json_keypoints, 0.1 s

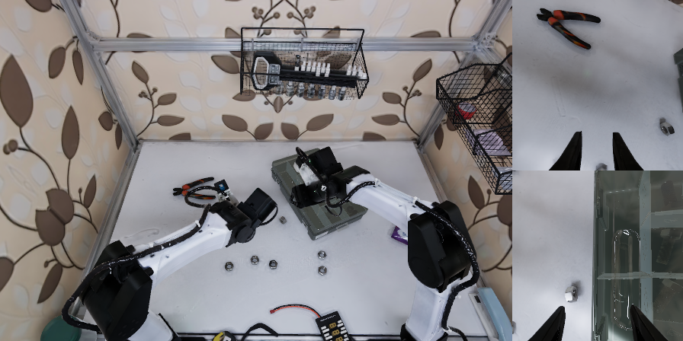R 409 -60 97, 37 37 -86, 43 -88 -19, 59. L 313 140 134, 60 20 -78, 44 -89 11, 28. Camera -121 64 881, 63 2 -78, 1 -100 -1
{"right": {"points": [365.0, -104.1, 199.8, 392.2, -25.3, 104.8, 425.9, -95.3, 89.5]}, "left": {"points": [241.0, 116.8, 227.0, 323.2, 119.0, 136.3, 302.1, 161.8, 131.0]}}

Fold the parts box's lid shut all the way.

{"right": {"points": [362.1, -99.6, 184.5, 389.6, -19.8, 90.5, 422.9, -89.5, 74.2]}, "left": {"points": [240.4, 117.2, 226.2, 321.0, 120.1, 134.3, 299.8, 162.8, 129.5]}}
